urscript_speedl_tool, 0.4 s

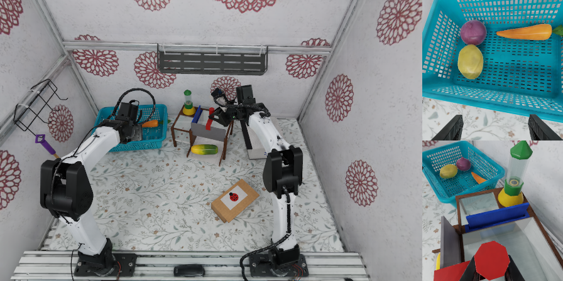R 19 649 684, -74 52 43, 50 0 87, 23. L -346 707 620, -29 75 59, 95 18 24, 66. Camera 881, 1 77 64, 100 -2 0

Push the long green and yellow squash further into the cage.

speedl(in_tool([0.000, 0.000, 0.000, 0.00, 0.00, 0.00]), a=5) # right
rq_move(240) # right
speedl(in_tool([-0.049, 0.096, -0.054, -0.16, 0.17, 0.09]), a=5) # left
rq_move(74) # left
